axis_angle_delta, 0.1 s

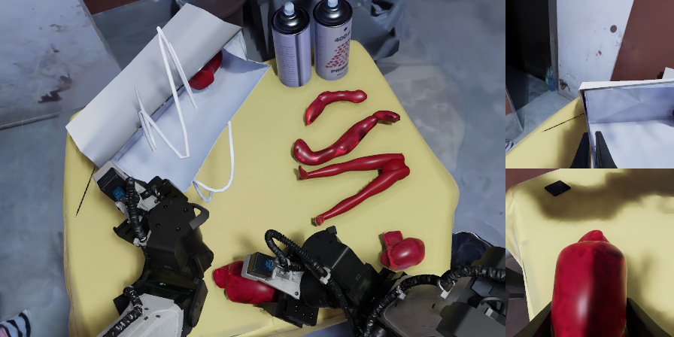R 219 34 27, 33 74 -58, 91 -41 0, 62. L 385 205 183, 86 50 -10, 51 -85 15, 6. Camera 9 -10 861, 45 3 -89, -19 -97 -12

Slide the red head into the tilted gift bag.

right position: -0.1 -0.1 0.8; rotation: -0.75 0.67 0.01 0.5; gripper: 5.5
left gripper: 0.0
